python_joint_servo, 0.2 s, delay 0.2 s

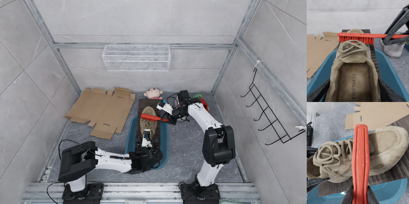R joints 12 101 81 -54 -46 -50, 340 -108 182, 4 75 -66, 94 -26 -23, 19. L joints -76 104 52 16 -69 -34, 256 -27 148, 98 -2 -22, -3 -100 -1, 71. Camera -129 -52 899, 65 -1 -76, 0 -100 1
right.servo_j([0.210, 1.755, 1.417, -0.948, -0.811, -0.878])
right.gripper.move(0.019)
left.servo_j([-1.320, 1.818, 0.900, 0.278, -1.210, -0.595])
left.gripper.move(0.071)

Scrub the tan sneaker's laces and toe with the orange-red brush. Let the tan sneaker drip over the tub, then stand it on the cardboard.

right.servo_j([0.272, 1.493, 1.199, -0.949, -0.788, -0.805])
right.gripper.move(0.000)
left.gripper.move(0.030)
